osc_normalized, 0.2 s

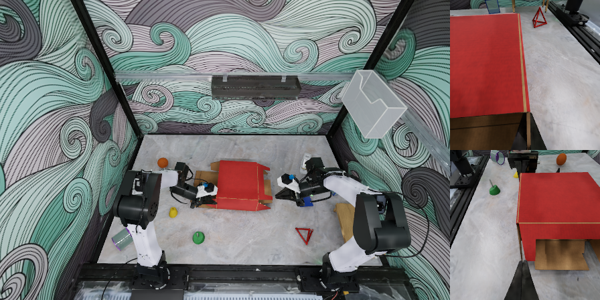R 277 -148 127, 2 83 -56, 100 -5 -4, 0. L 277 122 66, -12 -85 -52, -99 13 1, 3. Camera -122 68 884, 65 1 -76, 1 -100 0

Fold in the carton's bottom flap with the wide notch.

[-0.008, 0.077, -0.140, 0.004, 0.003, 0.019, 1.00, 0.000, 0.000, 0.000, 0.000, 0.000, 0.000, 1.00]
